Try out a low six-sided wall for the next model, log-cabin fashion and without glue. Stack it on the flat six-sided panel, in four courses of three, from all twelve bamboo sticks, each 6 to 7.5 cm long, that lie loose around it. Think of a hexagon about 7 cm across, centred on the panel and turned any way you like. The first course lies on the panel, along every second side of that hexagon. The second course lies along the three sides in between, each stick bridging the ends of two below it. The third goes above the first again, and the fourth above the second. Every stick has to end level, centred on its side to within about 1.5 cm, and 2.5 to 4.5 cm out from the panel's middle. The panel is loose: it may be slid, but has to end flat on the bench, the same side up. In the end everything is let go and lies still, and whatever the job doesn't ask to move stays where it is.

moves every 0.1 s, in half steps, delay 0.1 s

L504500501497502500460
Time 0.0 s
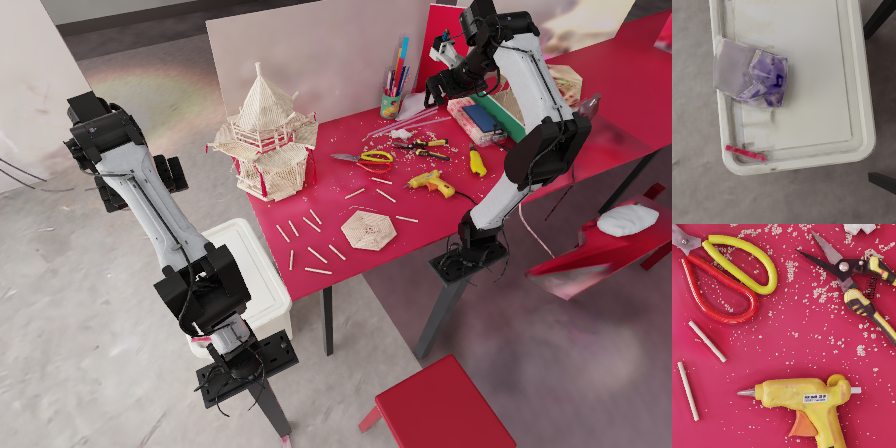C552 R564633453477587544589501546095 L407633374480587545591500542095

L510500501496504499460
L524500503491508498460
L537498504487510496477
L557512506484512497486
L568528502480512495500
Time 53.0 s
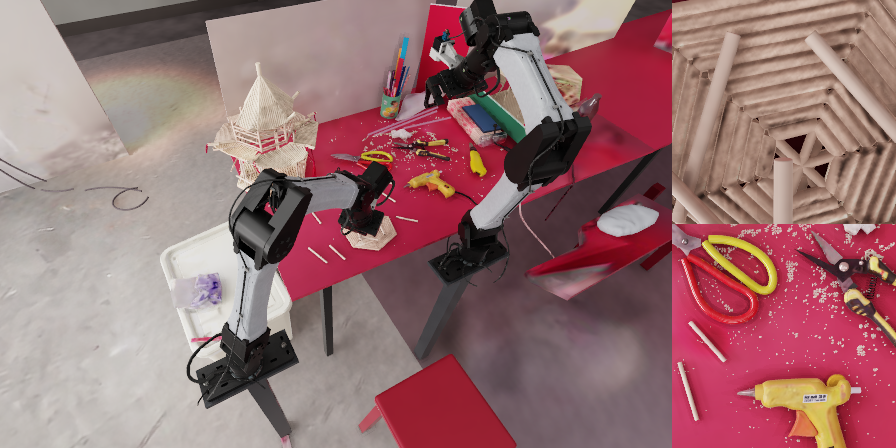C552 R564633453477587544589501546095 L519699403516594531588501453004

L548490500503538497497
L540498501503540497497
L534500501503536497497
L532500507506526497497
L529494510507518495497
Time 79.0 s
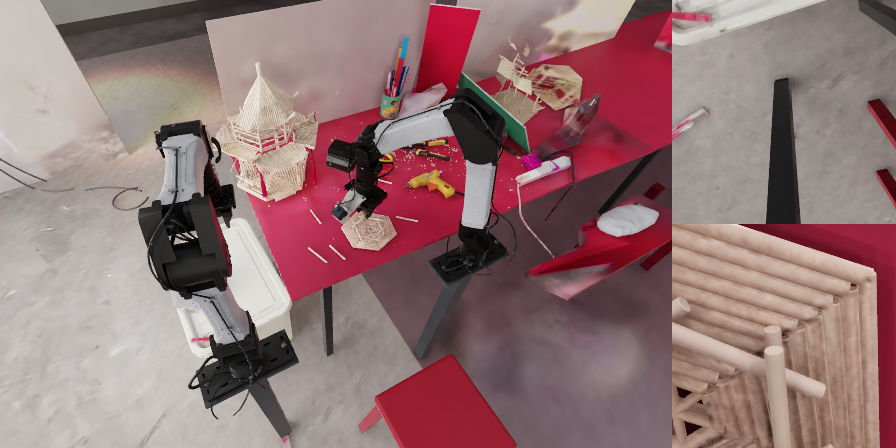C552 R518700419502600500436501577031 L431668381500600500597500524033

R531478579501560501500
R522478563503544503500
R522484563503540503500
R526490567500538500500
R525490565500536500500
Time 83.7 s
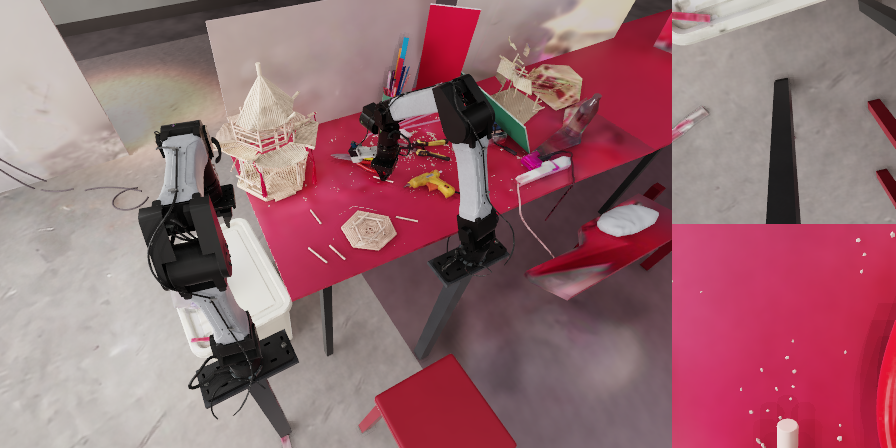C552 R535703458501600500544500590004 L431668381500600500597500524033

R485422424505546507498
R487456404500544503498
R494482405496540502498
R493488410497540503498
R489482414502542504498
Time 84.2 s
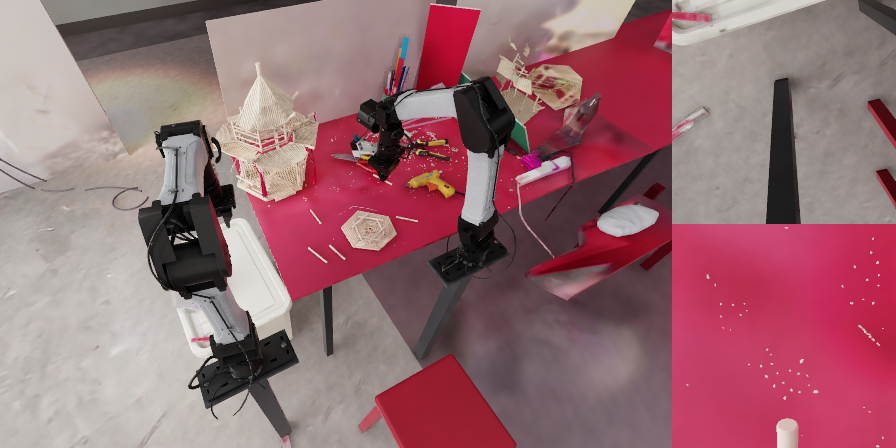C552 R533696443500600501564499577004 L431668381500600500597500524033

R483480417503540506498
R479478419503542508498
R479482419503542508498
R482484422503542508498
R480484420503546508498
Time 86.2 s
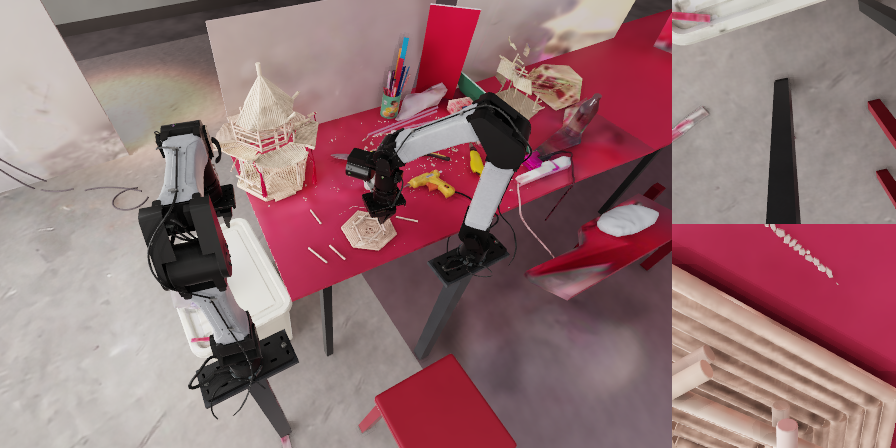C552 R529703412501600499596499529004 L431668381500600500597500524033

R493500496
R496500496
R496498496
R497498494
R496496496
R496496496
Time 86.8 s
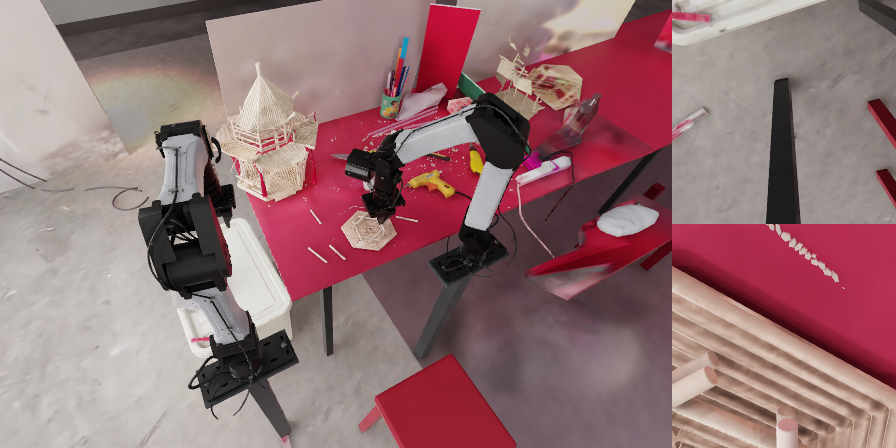C552 R529703412501600499596500529004 L431668381500600500597500524033

R497496497
hold
hold
hold
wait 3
R499498501501500501528
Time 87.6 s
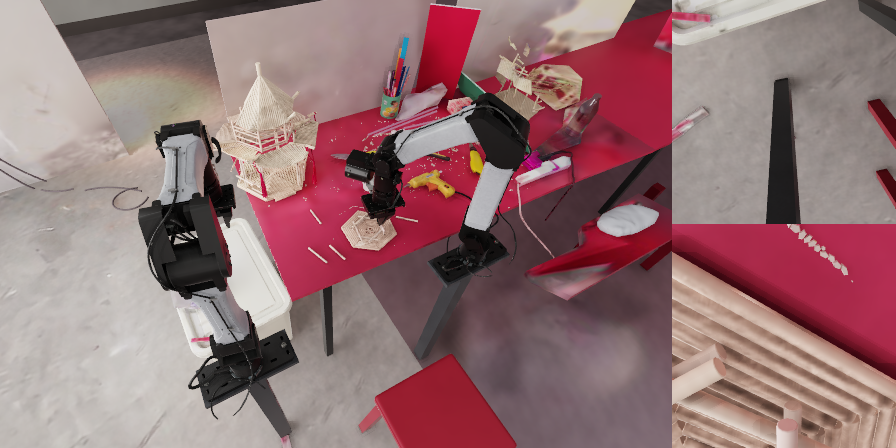C552 R528703411501600499596500529004 L431668381500600500597500524033

R499498501501500501528
R499498501501500501519
hold
R500488500
R501478501
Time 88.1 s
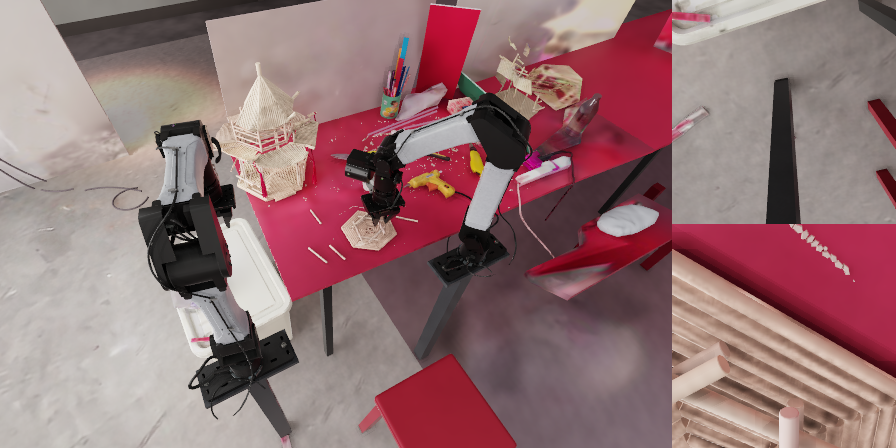C552 R528703411500600500596500529031 L431668381500600500597500524033

R496468496500494500500
R490462493499488499500
R468468479499480499500
R454480467499474499500
R441492455498472496500
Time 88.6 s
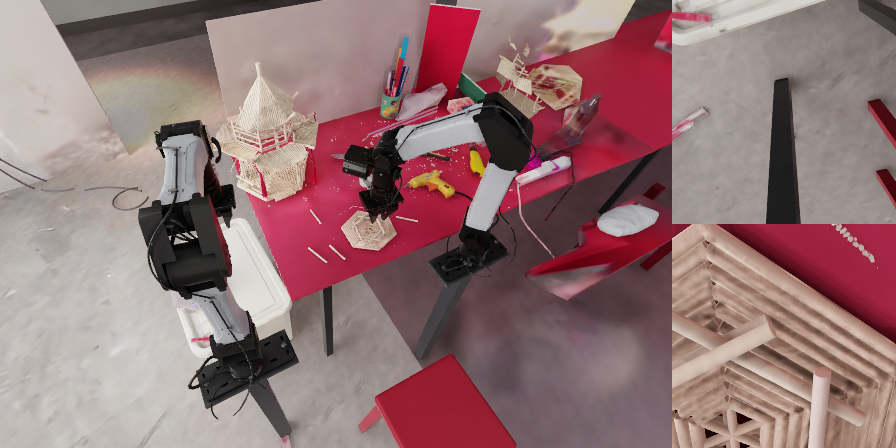C552 R525698409498600501594502534031 L431668381500600500597500524033

R437504451498474493500
R440506454498480493500
R438504455498482493500
R437504456500484494500
R438506458500484494500
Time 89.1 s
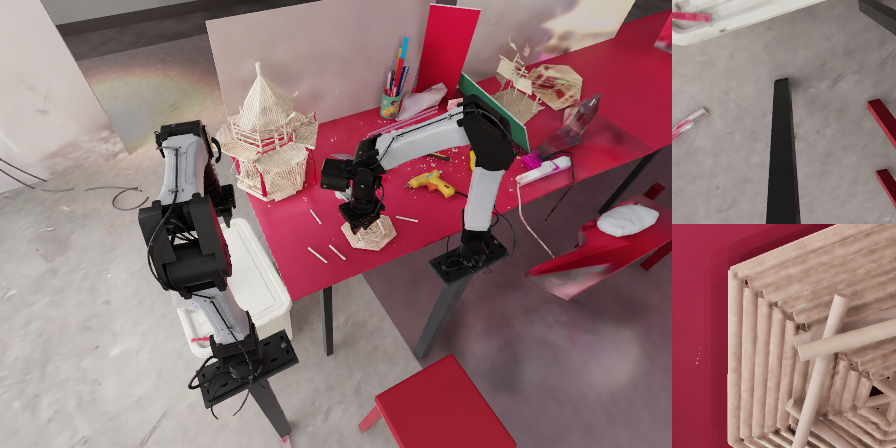C552 R511697399497600500586502550031 L431668381500600500597500524033

R446520459500484494500
R456530468498484493500
R463536475498486493500
R471540484500484494500
R475538489500484497500
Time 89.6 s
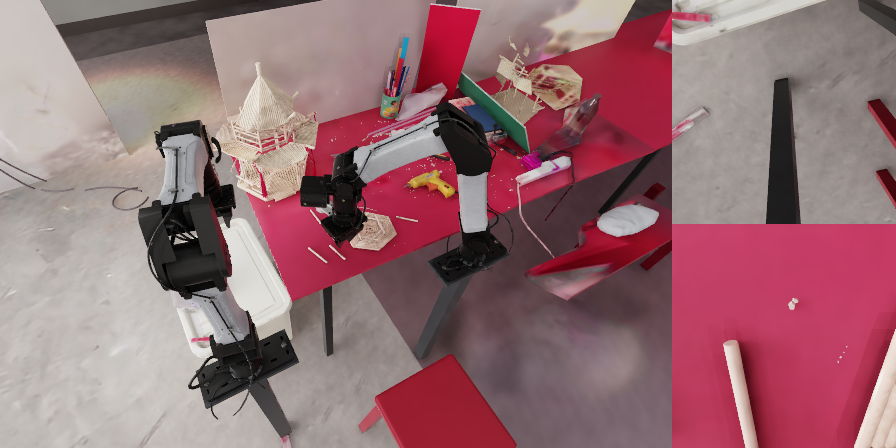C552 R502701391500600500580500560031 L431668381500600500597500524033

R478536494500484500500
R480532495500484500500
R484526499500488500500
R490528499500490497500
R494530500500492497500
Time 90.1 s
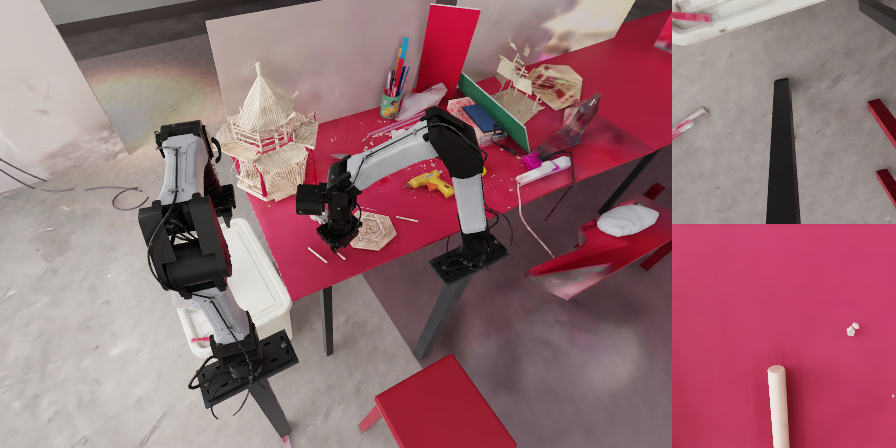C552 R499704390499600500577501564031 L431668381500600500597500524033

R497534500500492497500
R500534500500492497500
R503536500500492494500
R503532500500494494500
R503528500500494494500
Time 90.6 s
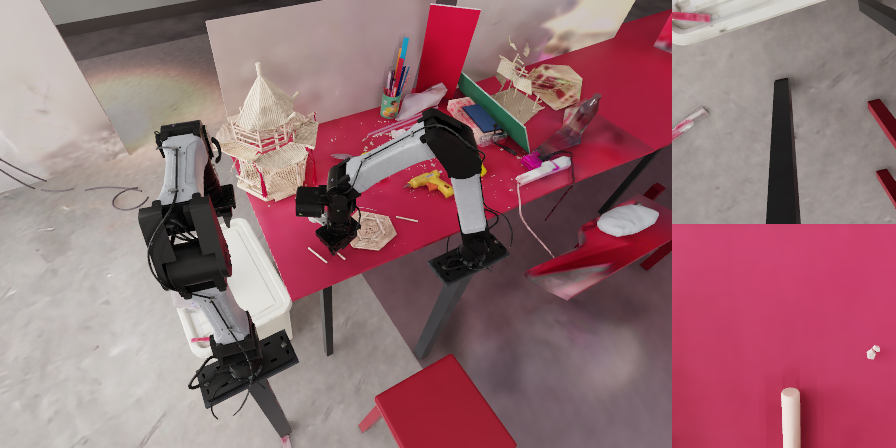C552 R498707390498600500575502566031 L431668381500600500597500524033

R506522500500496494500
R506522500500496494500
R506522500500496494500
R506522500498496493500
R506518500500496494500
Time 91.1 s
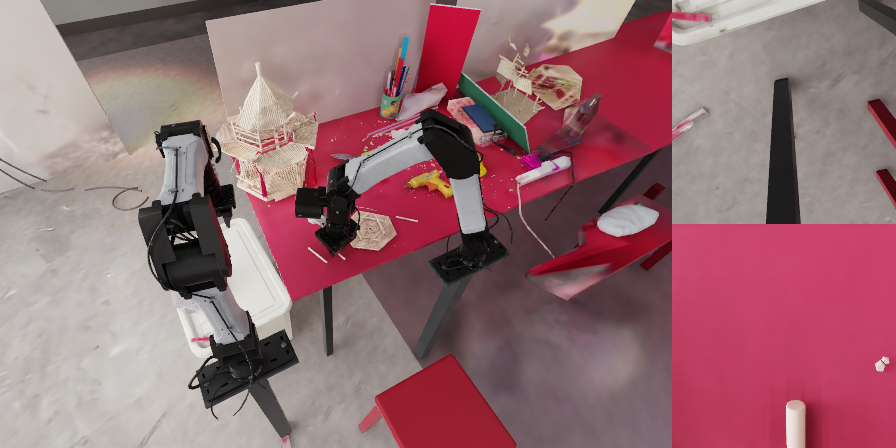C552 R498708390498600500575501566031 L431668381500600500597500524033

R506510500
R501502501
hold
hold
R500500500499500499470
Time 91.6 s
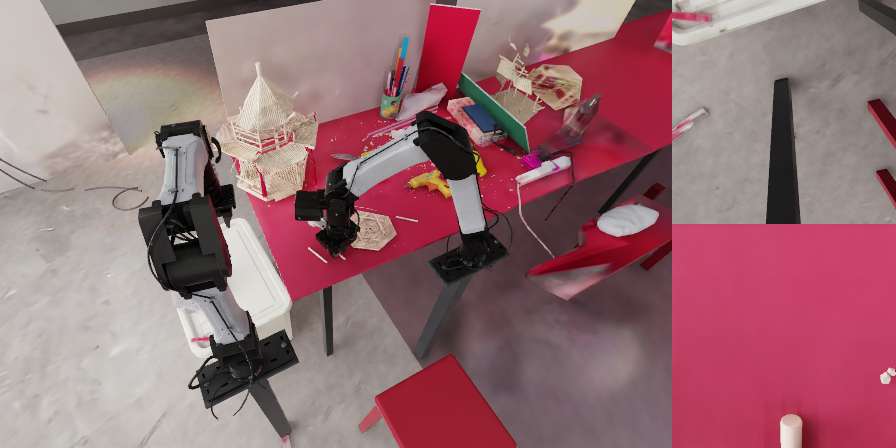C552 R499709390500600500574500567031 L431668381500600500597500524033

R500500500499500499470
R501500501500500497489
hold
R500484500500500500500
R500470500
R501438501500488503498
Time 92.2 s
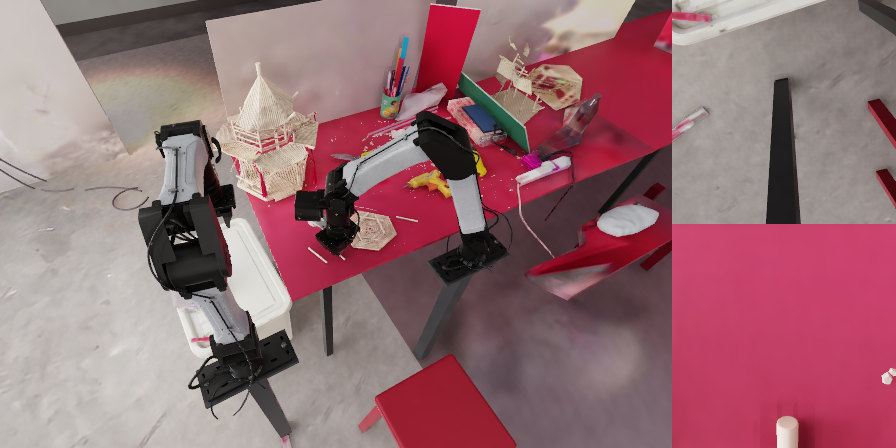C552 R499709390501600500574500568004 L431668381500600500597500524033

R502406504500478506498
R516396515502466510498
R534396525502458513498
R560426535502454510498
R582460544503454503498
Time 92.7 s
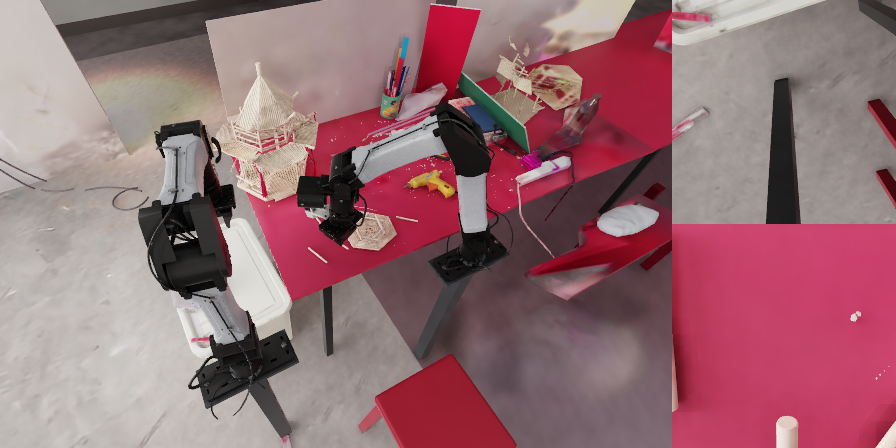C552 R502695392496600500559503580004 L431668381500600500597500524033

R575484536501462499498
R567490533503460500498
R554486533502458504498
R541484526502464507498
R525494520502464507498
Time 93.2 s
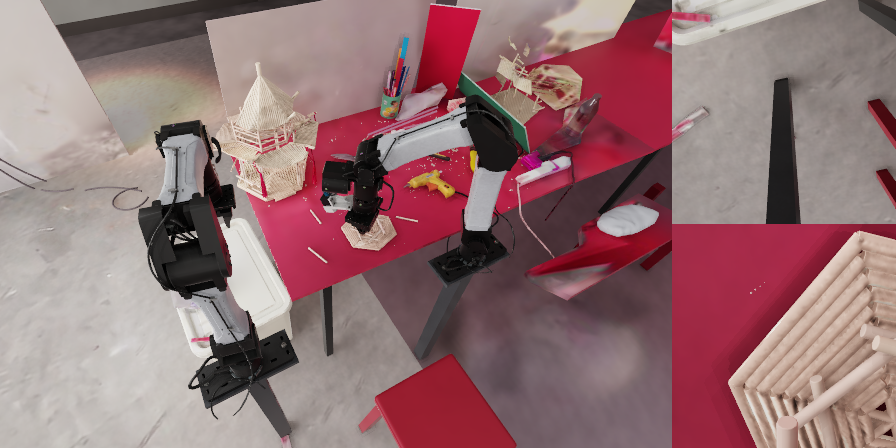C552 R516696398500600500542500591004 L431668381500600500597500524033

R516508515503464506498
R512512511503468506498
R503512511502478507498
R493508510502488507498
R491508510502494507498
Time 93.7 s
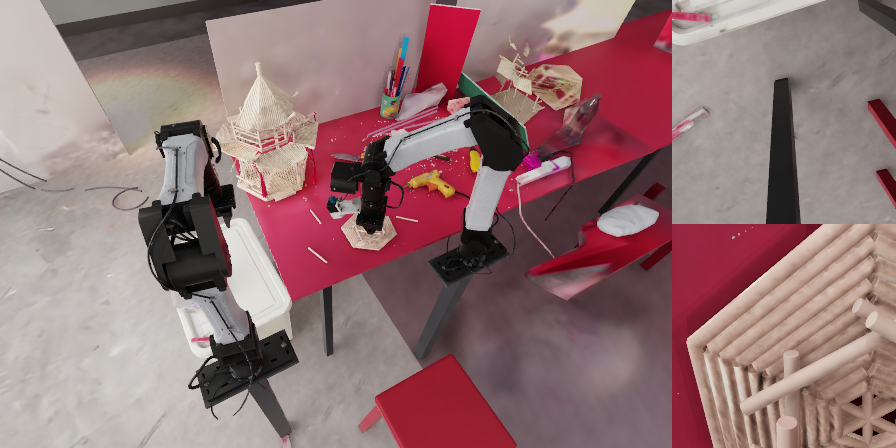C552 R521699400502600499523500597004 L431668381500600500597500524033

R493510507502496507498
R497514506502498504498
R499518504501500501498
R496514504
R496512504
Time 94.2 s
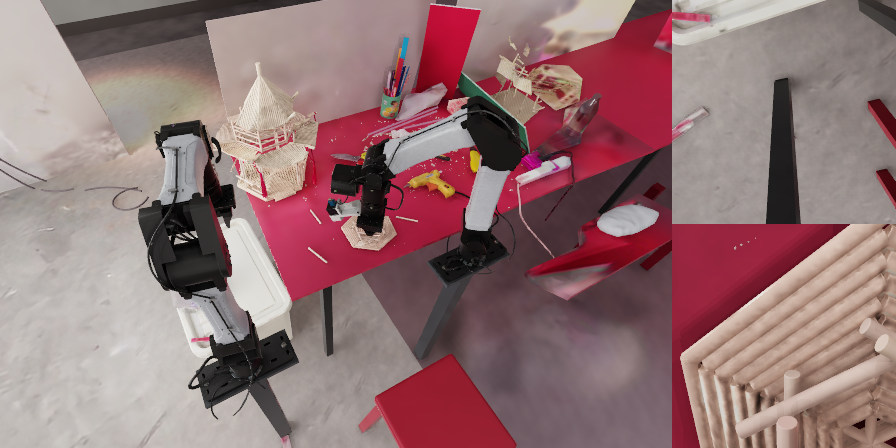C552 R520702400501600499521500598004 L431668381500600500597500524033

R497508506
R497504506
R497502506
R497500506
R497500506
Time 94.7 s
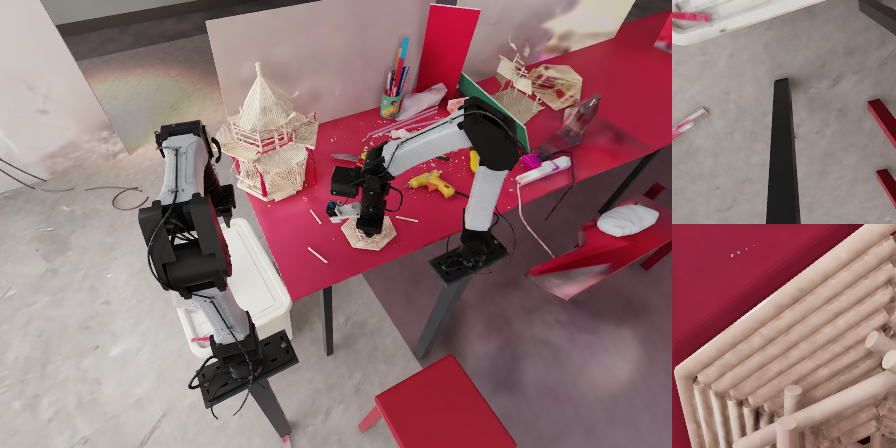C552 R520703400501600500521500598004 L431668381500600500597500524033

R499498504
R499498504
hold
hold
hold
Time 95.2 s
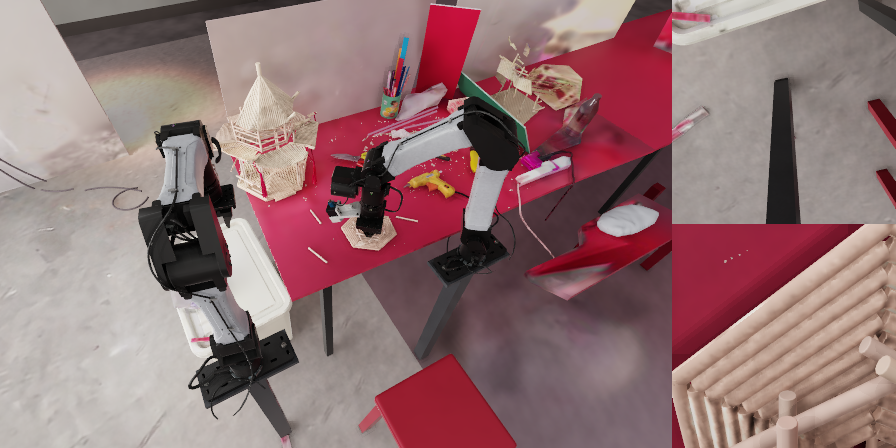C552 R520703401500600500522500598004 L431668381500600500597500524033

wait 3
R500498500500500500528
R500498500499500501528
R500498500500500500519
hold
R499486499
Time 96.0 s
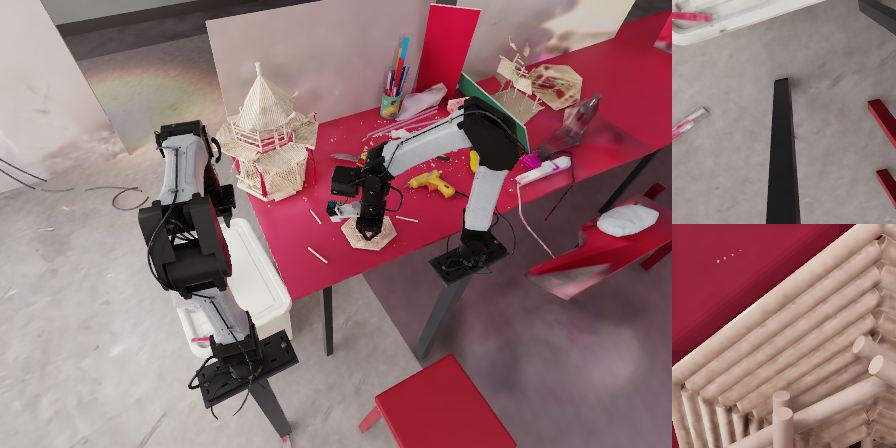C552 R520703401500600500522500598031 L431668381500600500597500524033

R499476499
R493464496499508501500
R486456495499514501500
R460462488499524501500
R442476477500532500500
R428490467499532499500
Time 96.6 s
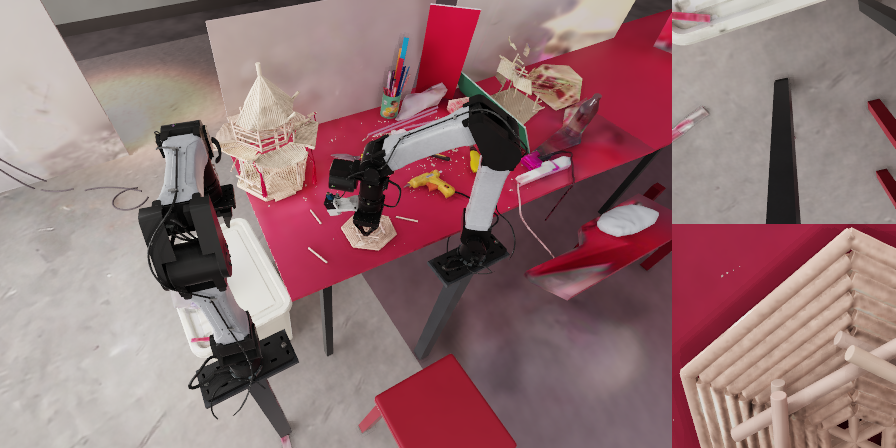C552 R517698401498600501528500596031 L431668381500600500597500524033

R423504460497532494500
R427506464497532494500
R425504464497532494500
R423504463497532494500
R426504463497530494500
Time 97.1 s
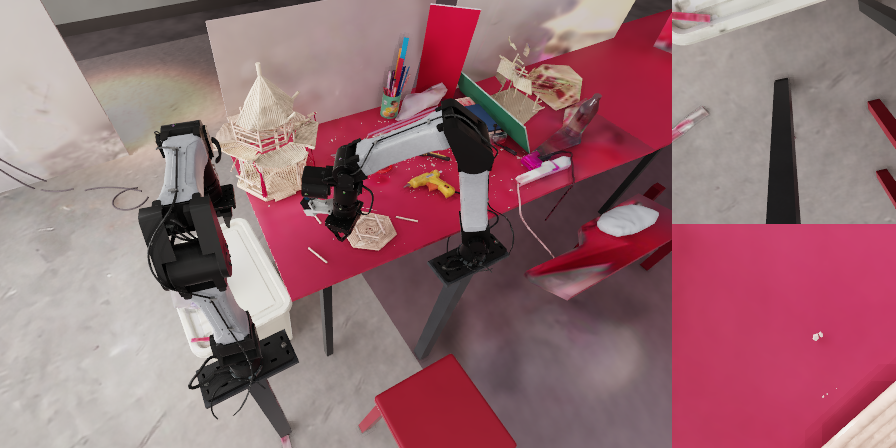C552 R498697394497600500544501590031 L431668381500600500597500524033

R434518465498532493500
R447528469498532493500
R458536472498530493500
R478530480498522493500
R485530484498520493500
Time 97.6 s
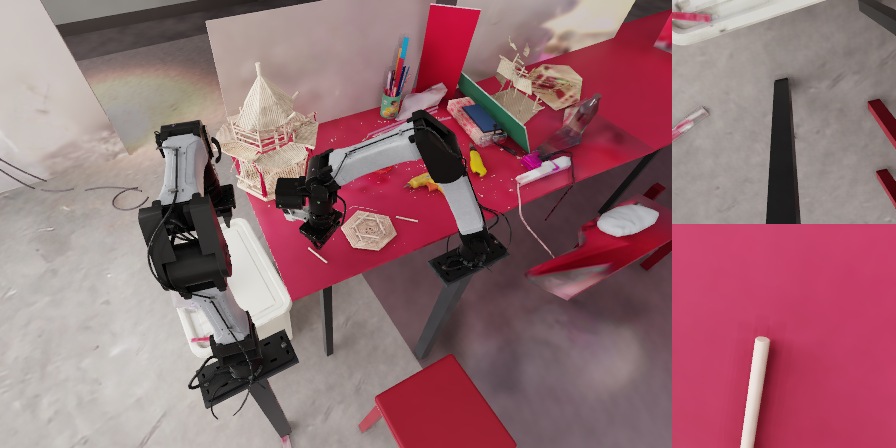C552 R487701390498600500558501582031 L431668381500600500597500524033

R487530488498520496500
R484532488498520496500
R485534487499518499500
R485526487499512499500
R485524487499510501500
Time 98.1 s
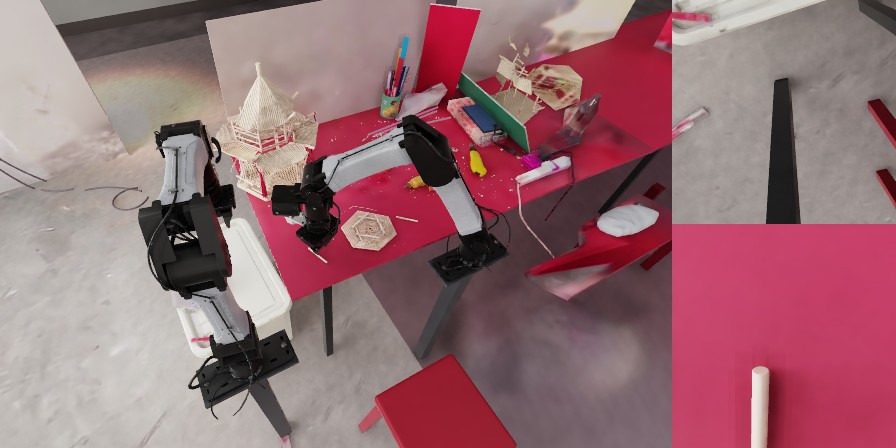C552 R486704390500600500566500575031 L431668381500600500597500524033

R489528488499508499500
R491532489499506499500
R495536490
R498536490
R501532490
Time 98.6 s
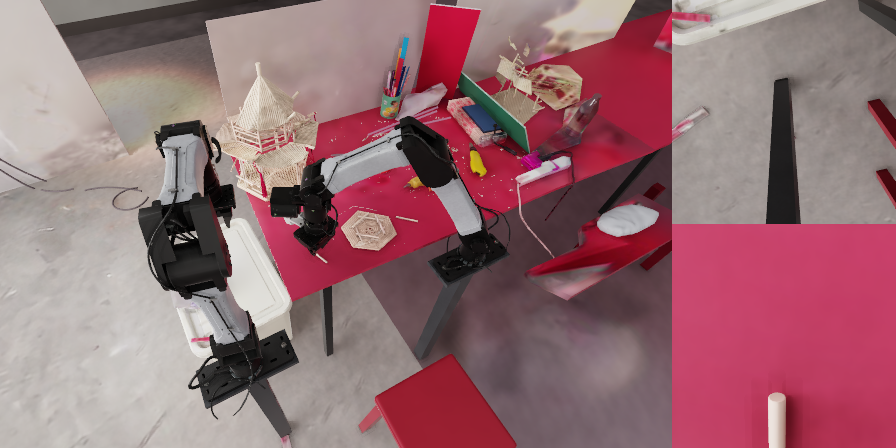C552 R484706389498600500568501573031 L431668381500600500597500524033

R502528489
R502524489
R504524490500502494500
R504524490498502493500
R505524488498502493500
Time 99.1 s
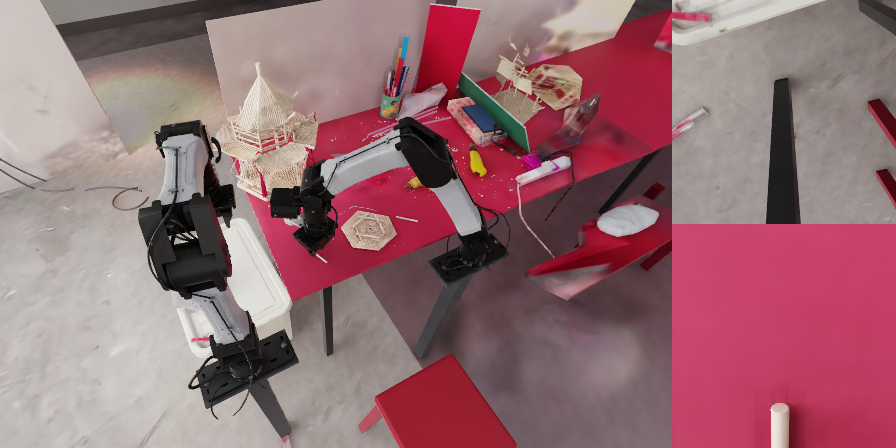C552 R484707389498600500568501573031 L431668381500600500597500524033

R504520490
R501508493
R498500496
hold
hold
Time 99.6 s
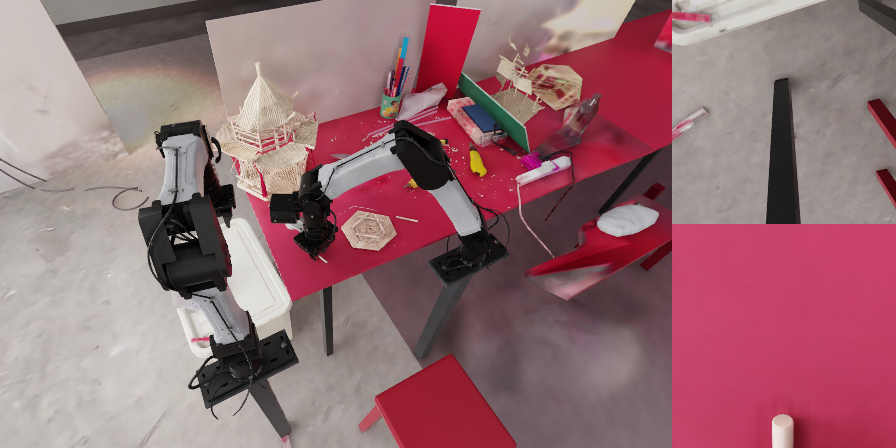C552 R485709388501600500569500573031 L431668381500600500597500524033

R499500499499500501470
R499500499500500500470
R500498500500500500489
hold
R500484503501500501500
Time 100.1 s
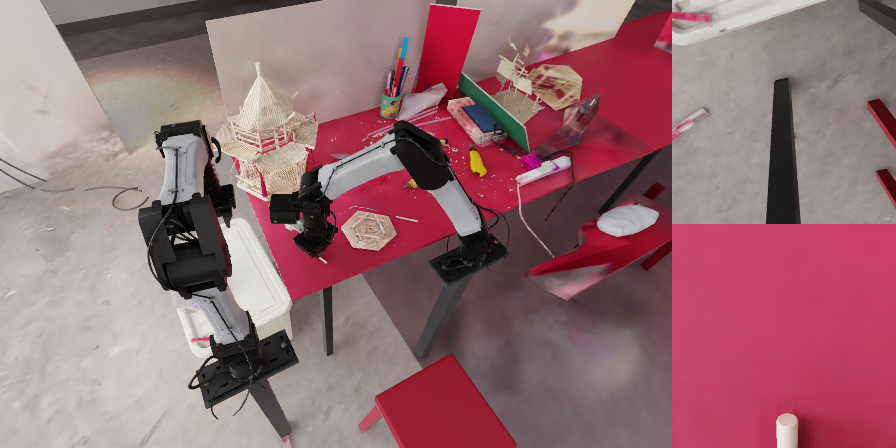C552 R485709388500600499569500573004 L431668381500600500597500524033

R497468503
R500434506502508504498
R503402508502516507498
R530392524500528508498
R554388541502536510498
R575414551500538508498
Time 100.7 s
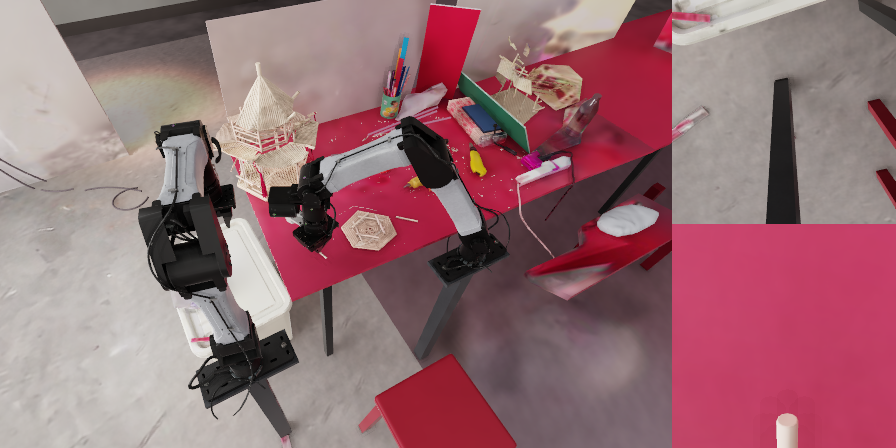C552 R486701388499600499573501568004 L431668381500600500597500524033

R588450561500538503498
R592478559500534500498
R566488541501524501498
R556482540502524507498
R550478546503524511498
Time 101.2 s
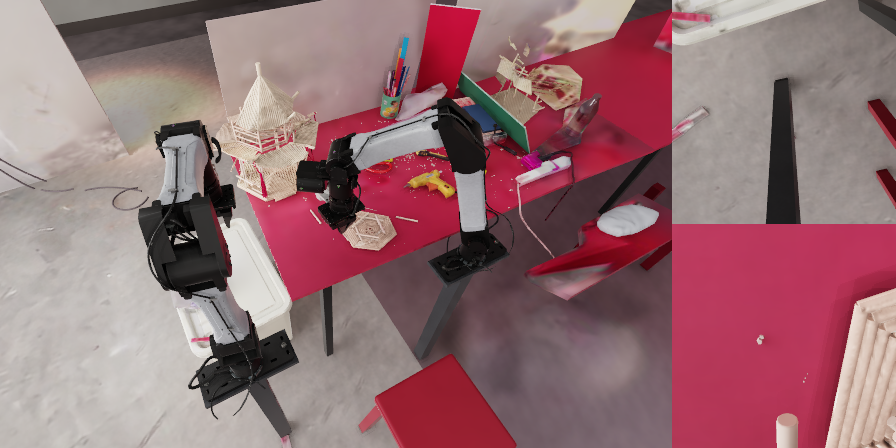C552 R502695398501600499587500550004 L431668381500600500597500524033

R556480548502526510498
R548492546503530508498
R533504535503530508498
R522510523503524506498
R512510516503518506498
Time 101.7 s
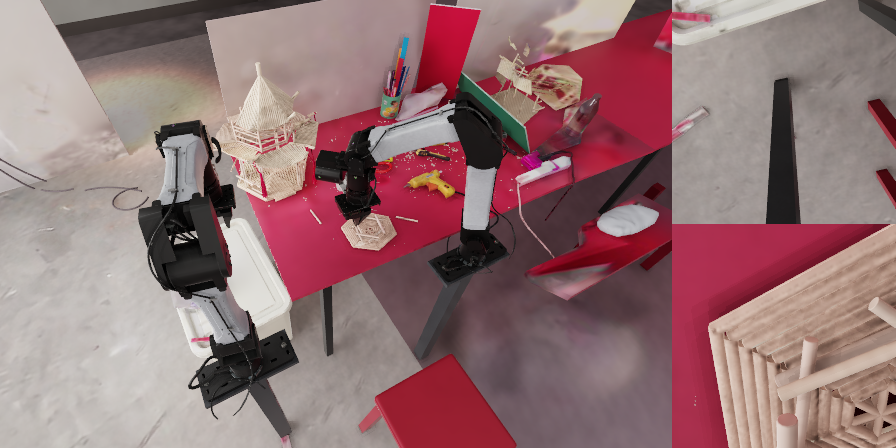C552 R512697405502600499594499535004 L431668381500600500597500524033

R501506514503512508498
R499508513502508507498
R499508510503506506498
R500510508
R505514507501504501498
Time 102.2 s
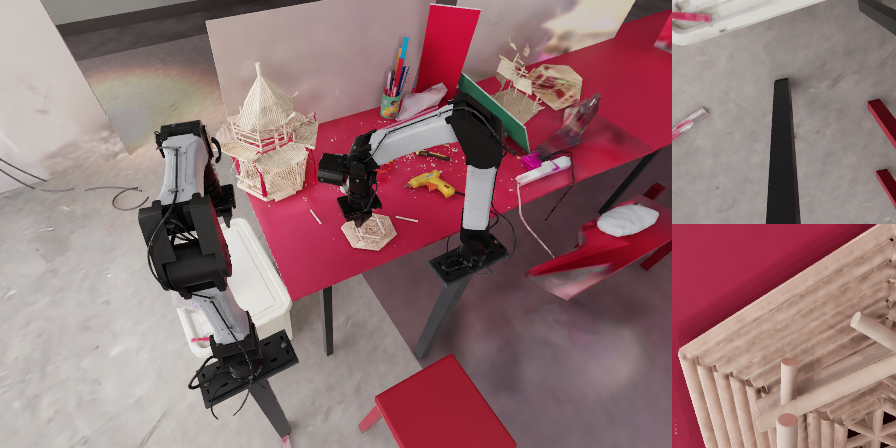C552 R512699406500600499595501531004 L431668381500600500597500524033

R506516505
R505512507
R505510507
R505506507
R505504507
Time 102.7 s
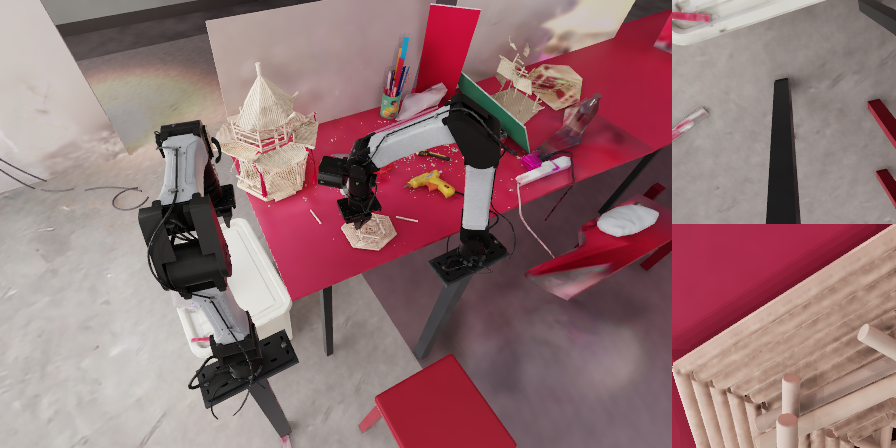C552 R512701406500600499595500531004 L431668381500600500597500524033

R507502507
R507502507
R507502507
R506500505
R502498504
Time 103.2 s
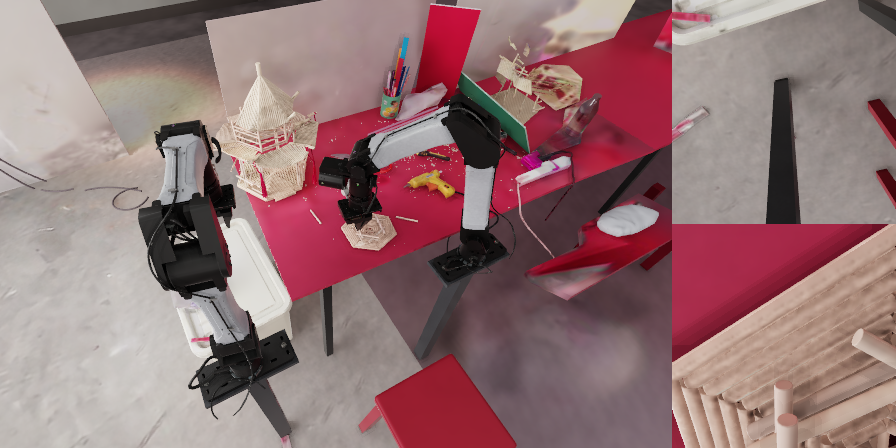C552 R513702406500600499595500530004 L431668381500600500597500524033

R500496503
R500494503
R500494503
R499494501
R499494501
R499494501
R499494501
hold
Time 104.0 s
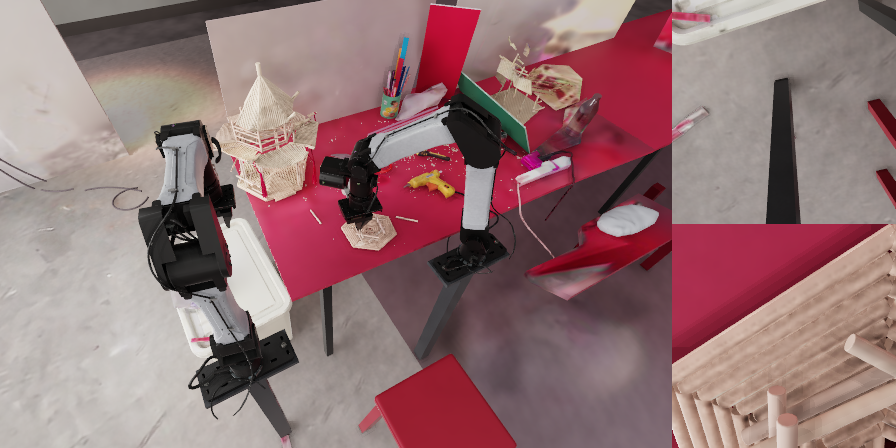C552 R513702406500600499596501530004 L431668381500600500597500524033

hold
hold
hold
R500500500500500500528
R500500500500500500528
R500502500500500500519
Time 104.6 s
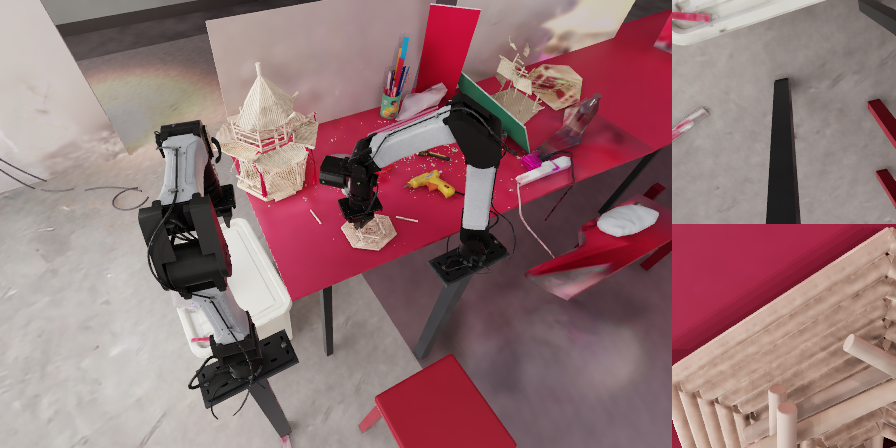C552 R513702406500600499596501530030 L431668381500600500597500524033

hold
R500490500
R500478500
R496466502506494503500
R489458503512488505500
R461466513519480509500
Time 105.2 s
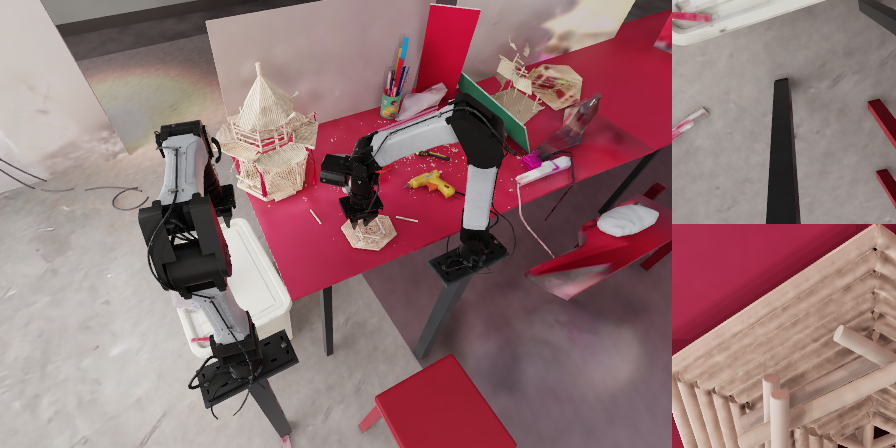C552 R513700407499600501596501530031 L431668381500600500597500524033

R440478519523472510500
R419496524523470510500
R408514530522472509500
R404528532520474507500
R407536535522474509500
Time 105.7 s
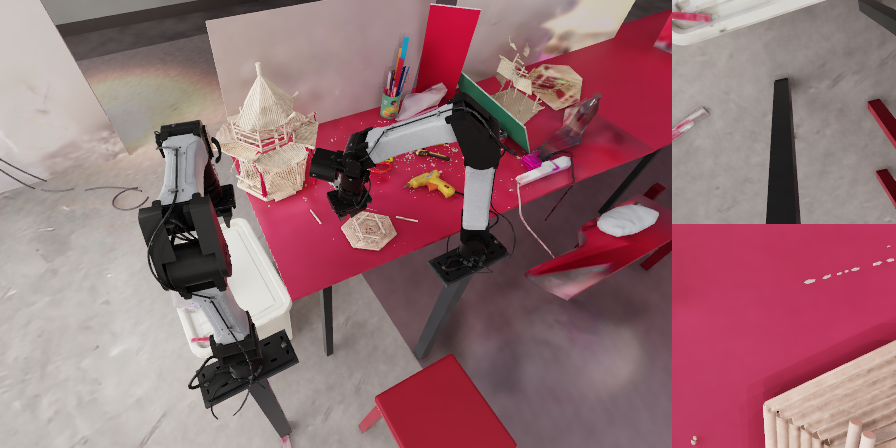C552 R501697411492599513591502542031 L431668381500600500597500524033

R411534533520474510500
R420532532520474510500
R431528526516478509500
R439526523518478510500
R447526520518476510500
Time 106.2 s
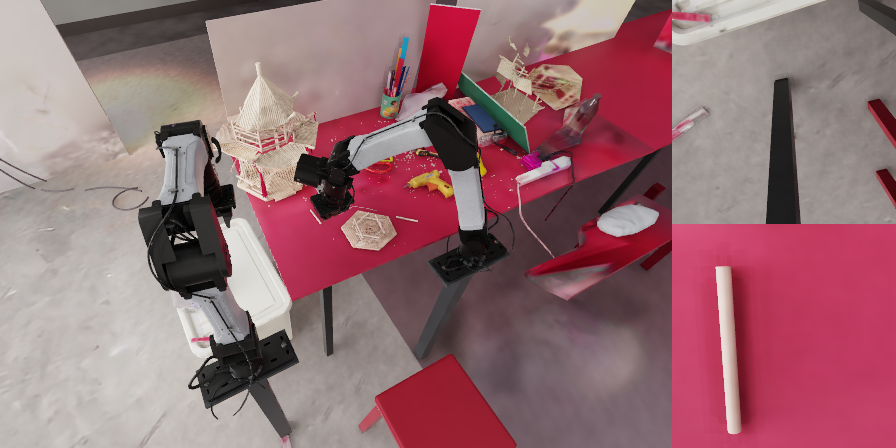C552 R491702417486597521586501552031 L431668381500600500597500524033

R454526518519476509500
R465528512516480506500
R478534507511484502500
R482538505507488501500
R483538504506490500500
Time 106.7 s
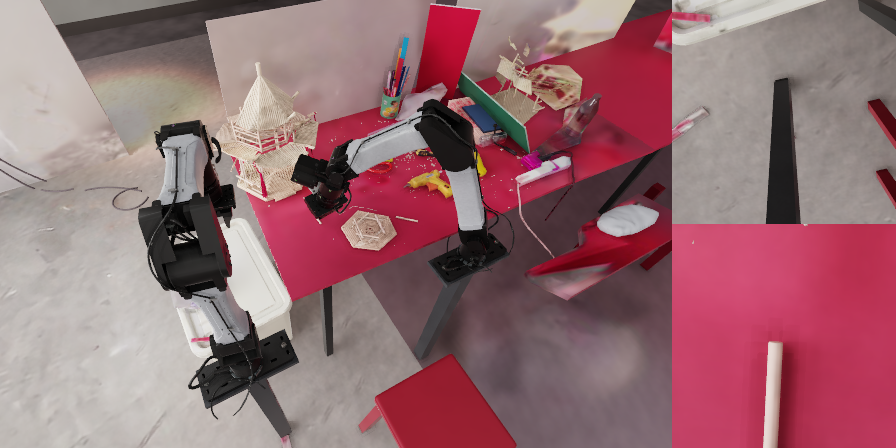C552 R486703420478594528581502559031 L431668381500600500597500524033

R485538505504492498500
R489538503504492498500
R492536500503494497500
R494532500503494497500
R494530500503494497500
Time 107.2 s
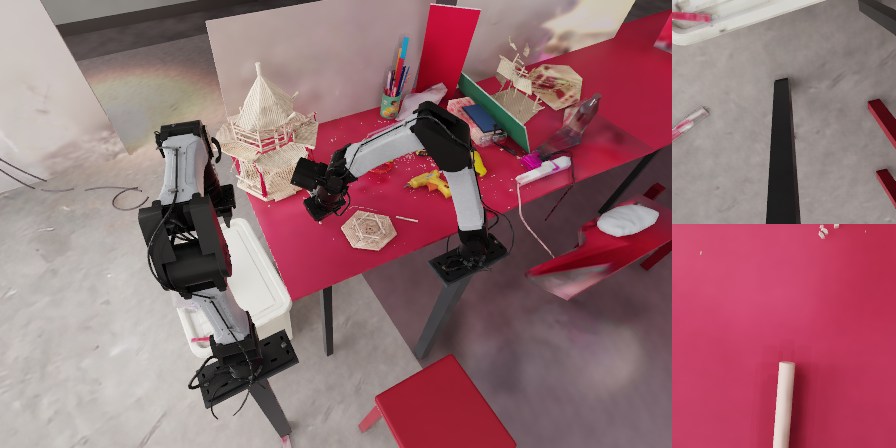C552 R484705420477593529580501560031 L431668381500600500597500524033

R494526500501494499500
R496526499
R496526499
R494524497
R497522497
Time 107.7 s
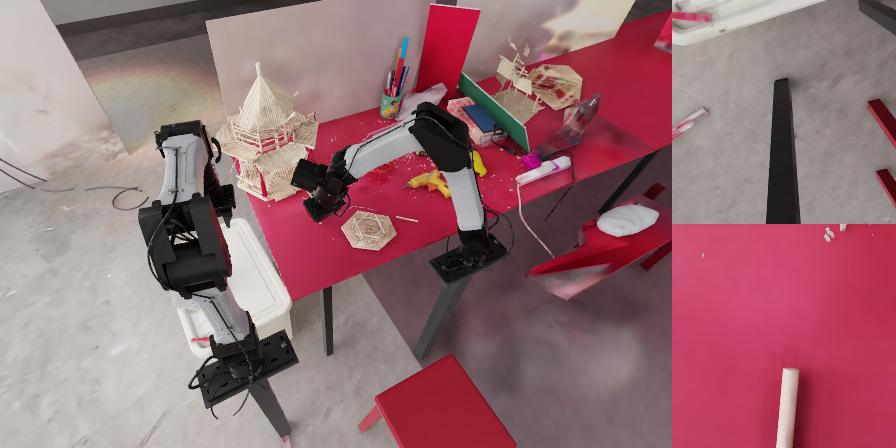C552 R484707420477593529579501561031 L431668381500600500597500524033

R499514499
R499506499
hold
hold
hold
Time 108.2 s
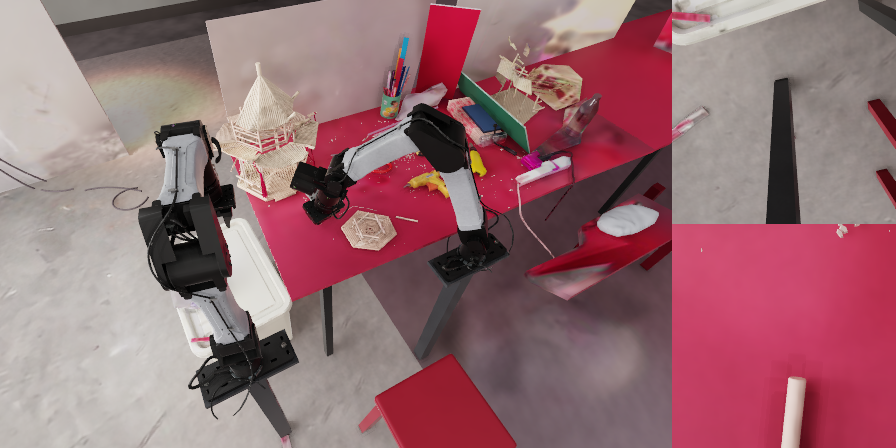C552 R484709420477593529579500562031 L431668381500600500597500524033

hold
R500500497499500499470
R500502497499500499470
R501502499500500497489
R503504497
